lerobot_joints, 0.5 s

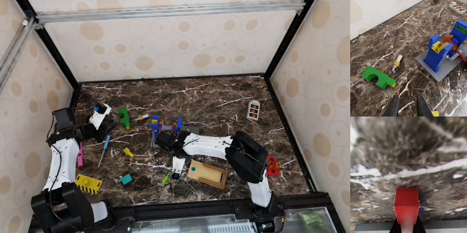R joints 57 116 78 -45 18 -108, 260 -9 18, 30 -9 -95, 29 96 1, 11. L joints 17 77 57 -35 51 48, 338 273 201, 57 -63 -52, -74 -67 1, 23. Camera -113 46 927, 54 -4 -84, -7 -100 0
{"right_j1.pos": 56.6, "right_j2.pos": 116.1, "right_j3.pos": 77.9, "right_j4.pos": -45.5, "right_j5.pos": 17.6, "right_j6.pos": -108.0, "right_grip.pos": 12, "left_j1.pos": 16.8, "left_j2.pos": 77.0, "left_j3.pos": 56.6, "left_j4.pos": -34.7, "left_j5.pos": 50.9, "left_j6.pos": 48.1, "left_grip.pos": 25}

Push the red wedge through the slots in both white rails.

{"right_j1.pos": 59.8, "right_j2.pos": 112.1, "right_j3.pos": 80.2, "right_j4.pos": -53.3, "right_j5.pos": 15.6, "right_j6.pos": -105.7, "right_grip.pos": 0, "left_j1.pos": 16.8, "left_j2.pos": 77.0, "left_j3.pos": 56.6, "left_j4.pos": -34.7, "left_j5.pos": 50.9, "left_j6.pos": 48.1, "left_grip.pos": 25}
